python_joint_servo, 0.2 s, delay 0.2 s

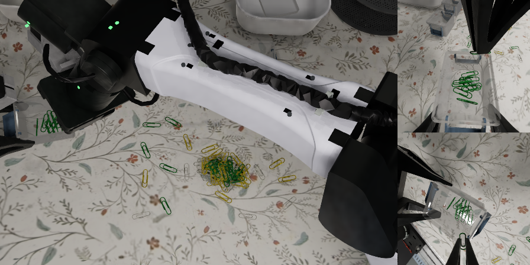R joints 56 125 111 -54 -15 23, 252 144 114, 0 45 -89, 59 -72 -37, 7. L joints 12 86 41 -43 55 85, 251 218 76, 20 -79 -58, -97 -26 1, 56. Camera 3 3 704, 36 -5 -93, -1 -100 5
right.servo_j([0.986, 2.173, 1.943, -0.942, -0.253, 0.396])
right.gripper.move(0.007)
left.servo_j([0.207, 1.496, 0.724, -0.744, 0.954, 1.485])
left.gripper.move(0.056)

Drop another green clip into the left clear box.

right.servo_j([0.992, 2.177, 1.982, -0.859, -0.279, 0.402])
right.gripper.move(0.000)
left.gripper.move(0.014)
